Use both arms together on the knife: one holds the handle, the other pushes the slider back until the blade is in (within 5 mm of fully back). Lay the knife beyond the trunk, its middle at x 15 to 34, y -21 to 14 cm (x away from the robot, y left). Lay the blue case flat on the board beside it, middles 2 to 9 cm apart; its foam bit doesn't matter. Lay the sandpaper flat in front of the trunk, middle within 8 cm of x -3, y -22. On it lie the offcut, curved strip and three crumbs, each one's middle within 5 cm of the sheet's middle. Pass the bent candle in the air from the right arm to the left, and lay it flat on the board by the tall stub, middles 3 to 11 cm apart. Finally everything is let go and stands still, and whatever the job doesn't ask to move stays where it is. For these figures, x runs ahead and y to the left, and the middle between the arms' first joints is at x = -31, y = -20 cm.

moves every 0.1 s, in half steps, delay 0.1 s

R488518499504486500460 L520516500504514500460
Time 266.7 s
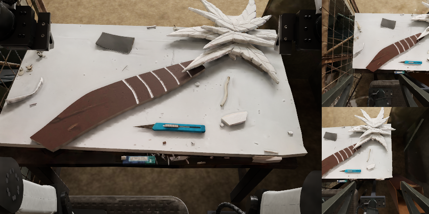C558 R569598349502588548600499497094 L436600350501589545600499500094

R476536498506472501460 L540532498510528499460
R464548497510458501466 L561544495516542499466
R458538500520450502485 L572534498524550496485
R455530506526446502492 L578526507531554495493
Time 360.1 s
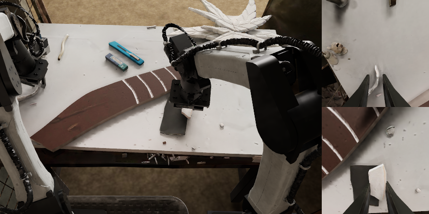C558 R522669359503598518599500487030 L411673379502600509598500483028

R500508500
R500506498
R500506496
R500506496
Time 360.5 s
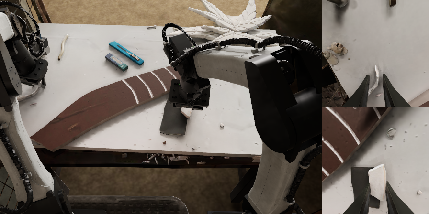C558 R521669360503598519599500487030 L411673379502600509598500483028

R500506496
R502506496
R502504496
R502502496
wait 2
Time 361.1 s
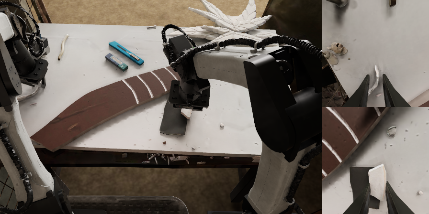C558 R521670360503598519599499487030 L411673379502600509598500483028

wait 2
R494498499
R490498499500504500490
R486500499
R486502499500508500490
R490500503500506500490
R493496505
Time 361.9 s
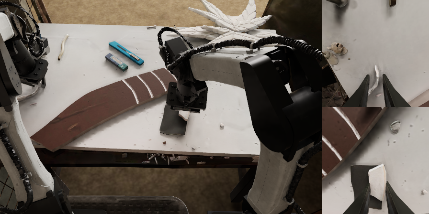C558 R520671358504598518599499486030 L411673379502600509598500483028

R495492508
R497490508
R497490508
R495490508
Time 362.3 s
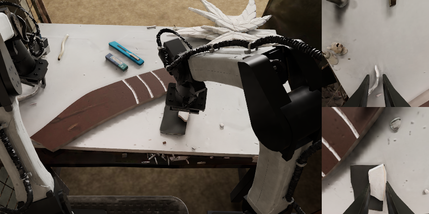C558 R520672358504598518599499485030 L411673379502600509598500483028

R495492508
R497494506
hold
hold
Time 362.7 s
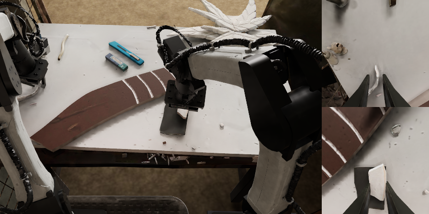C558 R519670360503598519599500484030 L411673379502600509598500483028

hold
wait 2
R502500498500500500514 L500498500500500500472
R502500498500500500509 L500498500500500500472
R502500498500500500507 L500498502500500500491
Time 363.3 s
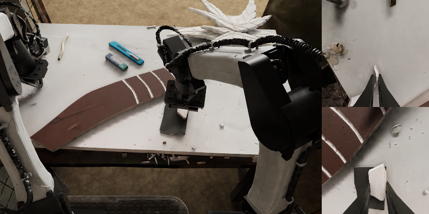C558 R519670360503598519599500484035 L411673379502600509598500483006

hold
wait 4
R506476497
R510452495
R537448489500502500500 L498478502
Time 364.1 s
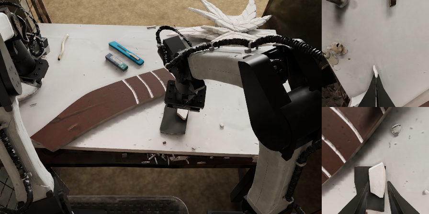C558 R519670359504598518599499484039 L411673379502600509598500483001

R561444489504504502500 L500458502
R575452489504504504500 L500446502
R588472476500504502500 L517432493500498500500
R587492466 L531422487498496500500
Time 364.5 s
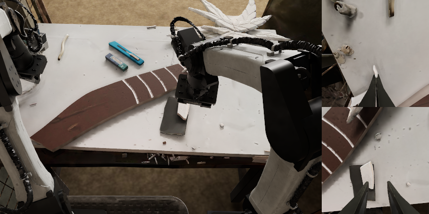C558 R527664359504598521598500480039 L410669380501599511598501483001

R584498461494498501500 L540414481496492500500
R581494467 L564432484498490500500
R577490471497496506500 L582458477496486498500
R575490470499496506500 L595484470494482497500
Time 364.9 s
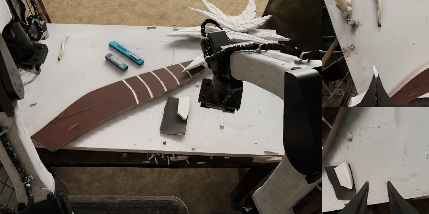C558 R542664355507598518597498476039 L416658381500599513599502485001

R550492476499494506500 L573500468492484497500
R548494476499494506500 L569506470492482497500
R552496476499494506500 L569502474494480499500
R569496470499496506500 L581498473496478500500
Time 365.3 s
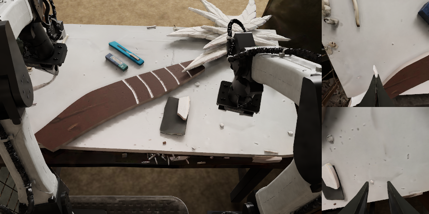C558 R553663353507598517597497474039 L429657378502599511599499490001

R552494476501496506500 L566496482500482502500
R548494478501494506500 L566496484500480502500
R550494478501492506500 L566498484500478502500
R565496474501496506500 L576500481500476502500
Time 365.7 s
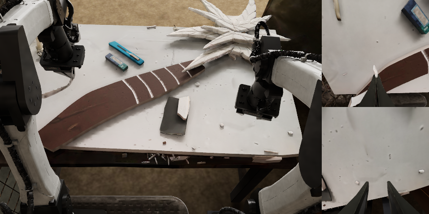C558 R564663350508598516596497471039 L441657375502600509600499496001

R548494476501494506500 L562500483500482502500
R546494478503494506500 L564498486502480502500
R548496478503492506500 L564498486502478502500
R563496473501496506500 L574498482502476502500
